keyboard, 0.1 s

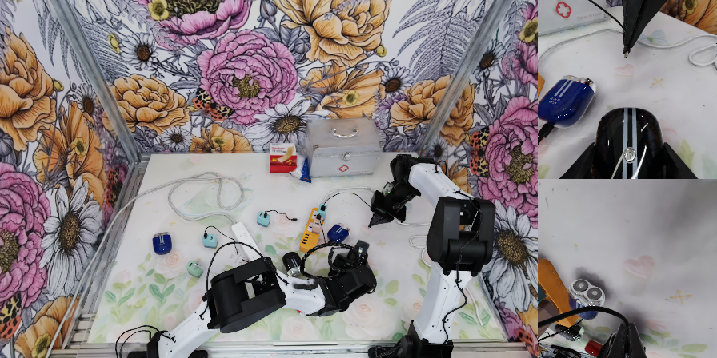R 326 806 508, -32 94 -5, 87 27 -42, 5. L 256 841 393, 47 45 76, 85 -1 -52, 57. Camera 881, 0 76 65, 100 0 0

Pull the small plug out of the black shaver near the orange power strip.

R> a2 f2 w7 l1 x5 L> a5 s5 k1 j1 x41
